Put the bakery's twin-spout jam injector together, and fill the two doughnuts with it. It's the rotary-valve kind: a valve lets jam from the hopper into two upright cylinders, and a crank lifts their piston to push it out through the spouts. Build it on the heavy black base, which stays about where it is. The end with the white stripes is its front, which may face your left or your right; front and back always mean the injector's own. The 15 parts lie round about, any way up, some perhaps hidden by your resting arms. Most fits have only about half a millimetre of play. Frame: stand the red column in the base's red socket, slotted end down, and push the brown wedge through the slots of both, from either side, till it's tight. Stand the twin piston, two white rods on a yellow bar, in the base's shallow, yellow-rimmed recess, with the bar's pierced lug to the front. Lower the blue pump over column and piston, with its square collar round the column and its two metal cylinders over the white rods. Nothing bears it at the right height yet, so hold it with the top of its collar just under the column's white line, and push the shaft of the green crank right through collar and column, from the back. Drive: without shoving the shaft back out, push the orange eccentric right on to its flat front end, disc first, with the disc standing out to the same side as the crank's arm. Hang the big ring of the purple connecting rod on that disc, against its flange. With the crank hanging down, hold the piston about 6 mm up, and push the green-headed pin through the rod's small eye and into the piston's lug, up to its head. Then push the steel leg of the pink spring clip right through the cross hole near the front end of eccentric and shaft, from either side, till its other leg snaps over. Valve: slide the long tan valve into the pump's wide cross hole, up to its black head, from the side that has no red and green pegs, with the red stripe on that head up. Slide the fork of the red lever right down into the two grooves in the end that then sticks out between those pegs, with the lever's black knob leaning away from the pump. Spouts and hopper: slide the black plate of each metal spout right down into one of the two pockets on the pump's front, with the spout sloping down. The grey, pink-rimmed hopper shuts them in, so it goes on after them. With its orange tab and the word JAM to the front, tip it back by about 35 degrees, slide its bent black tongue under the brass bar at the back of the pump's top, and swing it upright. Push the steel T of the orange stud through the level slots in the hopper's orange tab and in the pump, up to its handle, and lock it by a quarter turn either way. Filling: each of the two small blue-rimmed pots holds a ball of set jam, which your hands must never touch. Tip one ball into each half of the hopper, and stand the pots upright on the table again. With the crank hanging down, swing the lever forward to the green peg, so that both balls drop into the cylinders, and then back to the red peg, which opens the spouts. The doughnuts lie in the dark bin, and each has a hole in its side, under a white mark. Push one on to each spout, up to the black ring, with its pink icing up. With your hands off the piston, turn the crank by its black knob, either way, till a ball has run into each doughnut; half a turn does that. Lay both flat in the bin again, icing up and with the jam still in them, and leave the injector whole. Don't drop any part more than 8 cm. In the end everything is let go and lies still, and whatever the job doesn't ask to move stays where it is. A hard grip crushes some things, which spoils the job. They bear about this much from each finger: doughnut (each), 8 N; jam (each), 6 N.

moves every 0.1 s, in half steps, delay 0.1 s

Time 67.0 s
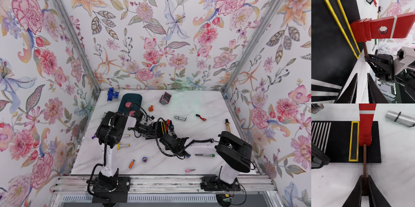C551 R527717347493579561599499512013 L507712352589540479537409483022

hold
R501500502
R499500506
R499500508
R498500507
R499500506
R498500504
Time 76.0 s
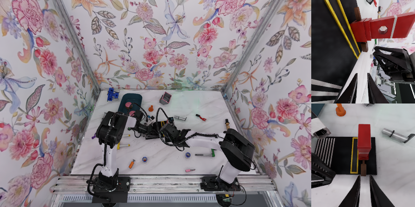C551 R527708356493579561599499513020 L507712351589540478537409483027

R559482525487490500500 L476472498515508516506
R571480524486484501500 L473460501521510517500
R568484511484476502500 L469454496522514519500
R574486504481470505500 L467454493521516521500
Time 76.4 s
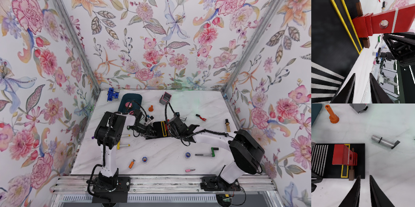C551 R538703362491581558599501515020 L503710351584549477544413476032

R549490498485474504500 L474464492518512517500
R542486493488470507500 L470468487516514518500
R545486486490466507500 L466472485516518521500
R562480485490464510500 L462468486517520522500
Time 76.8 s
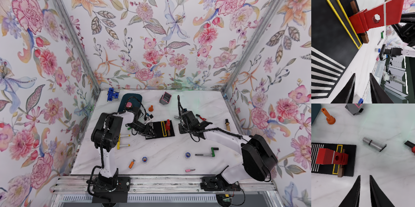C551 R548699364483583554597505523020 L499707349578558475549419468032

R548482491493472508500 L470468490516516518500
R538478484499468508500 L467470487516518518500
R538480474501464512500 L463474485516520521500
R553472470505462514500 L459474486517524522500
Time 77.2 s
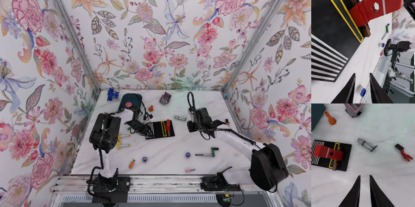C551 R559694364476581553595508532020 L495705348570566472553426459032

R540476480504470512500 L467474490513518517500
R528470474511466512500 L464476489515522519500
R527472467514462512500 L459478489516524521500
R532468463517462512500 L457478490516524521500
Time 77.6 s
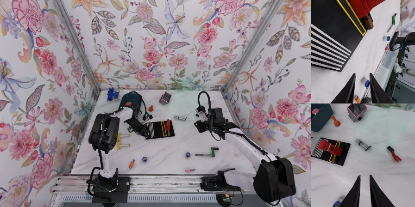C551 R570688362467576556591509540020 L490705346560573469555433450032

R538456461526464511500 L448480492518528524500
R530454457530460510500 L443482491519532528500
R514468459522464509500 L452482494517528522500
R508468461526466508500 L448486494518530524500
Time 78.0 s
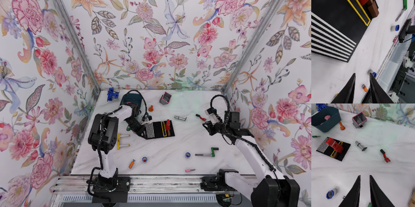C551 R581680358462566564588504548020 L483705346547582467555443439032

R504468459528464507500 L440490498521534527500
R496478465522470506500 L432492504523538530500
R489484478515476506500 L428492507525542533500
R475498487506480508500 L425492514525542533500
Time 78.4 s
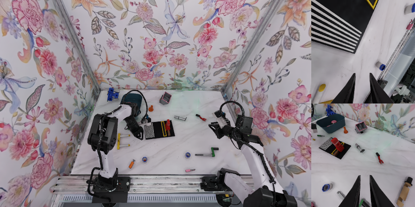C551 R584676354457559568583496556020 L475707346531589467550455426032

R477506490499484508500 L424492515527542535500
R481504492499488508500 L423492521527542535500
R482502493499490508500 L423492524528542537500
R486502495498492507500 L422494529528540537500
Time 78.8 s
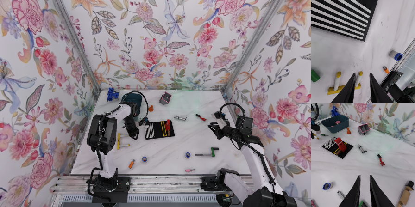C551 R582676353453557567581497559020 L465708348510596472539471413032

R492504496498494507500 L423496531528538537500
R496504498 L441494522522528526500
L447492523521526524500
L453488524520522523500
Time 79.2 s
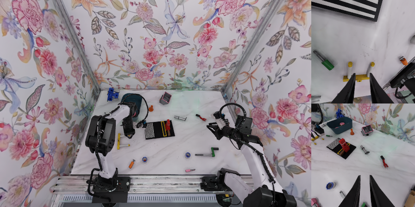C551 R581676353449556565578500562020 L457709351494598481528483405032

L454488522520522523500
L462488519517518519500
L467486515516514518500
L471484517515512516500
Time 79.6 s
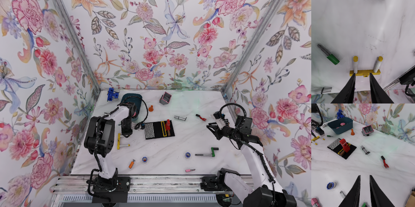C551 R580676353449556565578500562020 L452710353483598488519491402032

L472484516514510515500
L474484515514510515500
L474484512513510513500
L476484511513508513500
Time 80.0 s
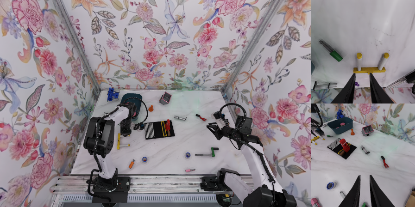C551 R581676353449556565578500562020 L449710355478597492515495401032

L482482509512504509500
L486484508509502506500
L491484504508500504500
L492484503507500502500
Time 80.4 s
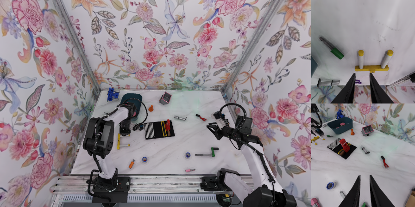C551 R581676353449556565578500562020 L448709356475597494513497401032

L492484503507500502500
L494484502507500502500
L494486502505500504500
L496492501
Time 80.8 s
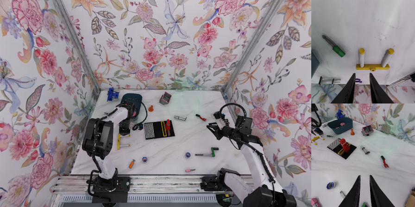C551 R581676353449556565578500562020 L447707356474597497512500401032

hold
hold
hold
hold
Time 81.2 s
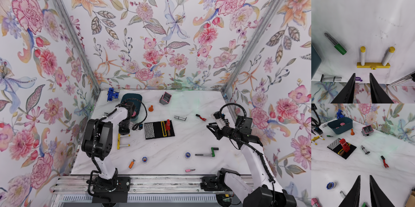C551 R581676353449556565578500562020 L447707356473596498512501401032

L494520499
L490538500
L490538500
L489540506500502500500
L492540509
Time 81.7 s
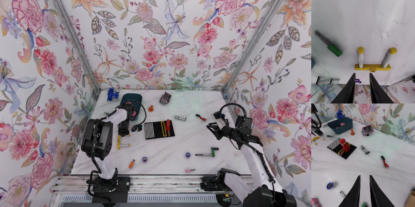C551 R581676353449556565578500562020 L445711355473596497513501401032

L493544508
L492542506
L495534506
L495530506
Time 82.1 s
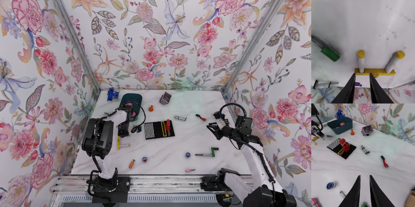C551 R581676353449557565578500562020 L444715356473596498512501401032

L495530504
L494534502
L493534500
L496528501
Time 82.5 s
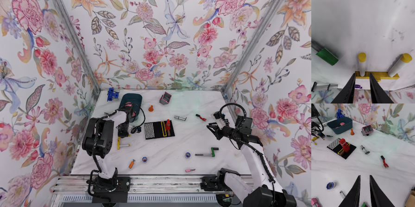C551 R581676353449557565579500562020 L443717356474596498512502401032

L497522502
L500518503
L498516501
L499516498
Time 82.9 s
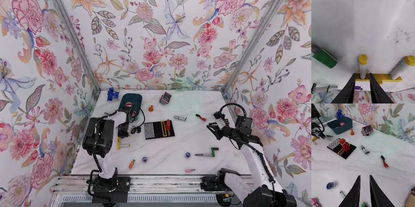C551 R581676353449557565579500562020 L443718356474596499512502401032

L499516498494502502500
L499514498
L500508500
hold
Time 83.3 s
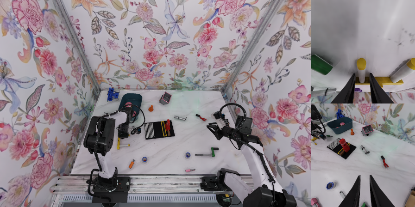C551 R581676353449557565579500562020 L443720356473596496512500401032

hold
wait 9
L503500500500500497468
L505500496499500498468
L505486496499500498487
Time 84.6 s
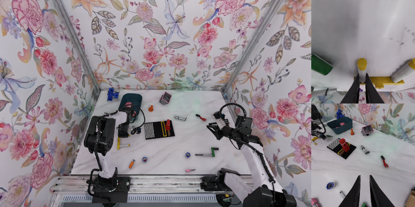C551 R581676353449557565579500562020 L443720356472596497511500401012

L505474496499500498489
L506454495499500498489
L510438493499500498489
L507444490
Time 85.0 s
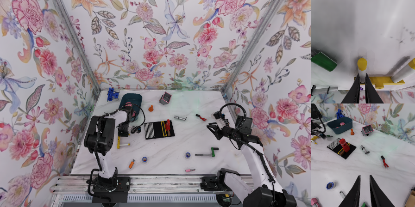C551 R581676353449557565579500562020 L443717357472596496511499401012

L506456488
L503470485
L503478485
L504480489
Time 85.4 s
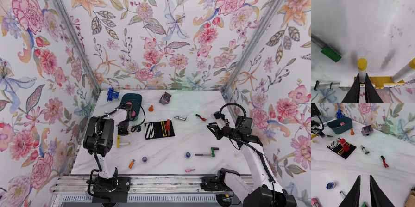C551 R581676353449557565579500562020 L443714357472596496511499401012

L504480492
L505482494
L504488495
L503496498
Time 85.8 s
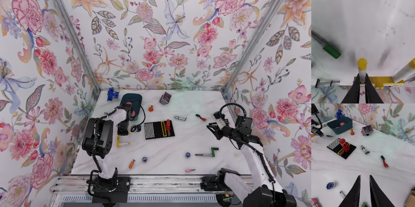C551 R581676353449557565579500562020 L444712356473596496510499401012

hold
hold
hold
hold
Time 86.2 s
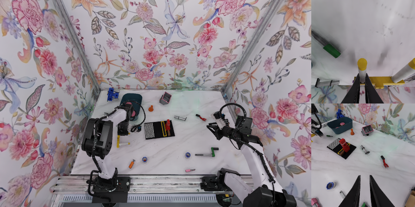C551 R581676353449557565579500562020 L444712355473596496511499401012

R491514514504494489500 L521480494505498486490
R483530528510486480500 L543460487507498472490
R483530528511486479500 L543458487507498472490
R481532535518484474500 L556454485506498465490
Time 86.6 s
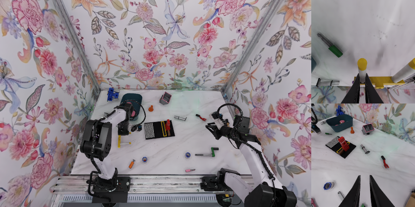C551 R579681354449559562575496565020 L448707355481598500512502401012

R478528544527482469500 L567460482504498459490
R468536550531478464500 L579460482504500449490
R464538552534476462500 L587458486505500444490
R463532551538478461500 L591464494504500442490
